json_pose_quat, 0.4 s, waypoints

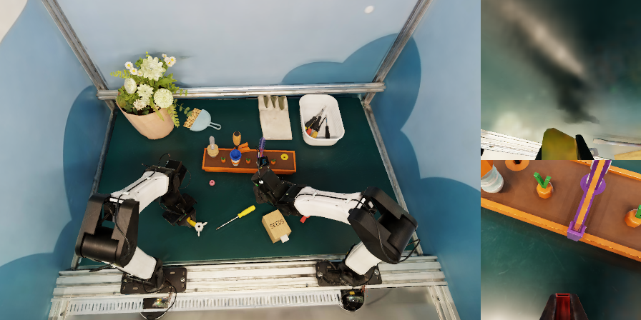R 304 -58 57, 61 17 -78, 26 -96 0, 14. L 180 201 37, -28 -30 -91, 74 -67 -1, 19. Camera -88 44 935, 49 -2 -87, -3 -100 1
{"right": {"position": [0.304, -0.058, 0.057], "rotation": [0.044, -0.934, -0.125, -0.332], "gripper": 0.014}, "left": {"position": [0.180, 0.201, 0.037], "rotation": [0.081, 0.894, 0.396, -0.191], "gripper": 0.019}}

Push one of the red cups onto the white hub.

{"right": {"gripper": 0.000}, "left": {"position": [0.182, 0.200, 0.017], "rotation": [0.085, 0.897, 0.391, -0.187], "gripper": 0.038}}
